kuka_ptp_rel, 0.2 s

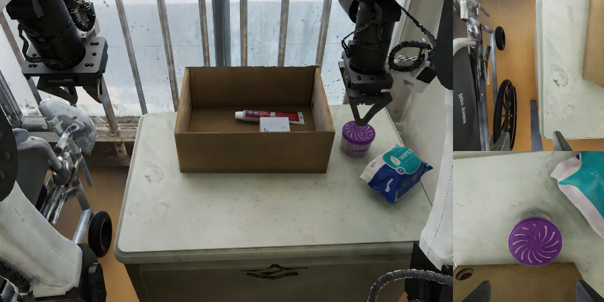R joints 6 111 93 -73 3 98, 361 -201 100, -2 -5 -100, -100 4 1, 72. L joints 6 80 79 -74 2 6, 281 252 195, 26 0 -97, 0 -100 0, 37. Camera -197 26 550, 71 2 -71, 1 -100 -2

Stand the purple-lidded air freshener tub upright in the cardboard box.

R: PTP_REL {A1 -0.38, A2 0.28, A3 -1.15, A4 1.18, A5 -0.04, A6 1.10}
R: GRIP(73.0)
L: GRIP(37.7)
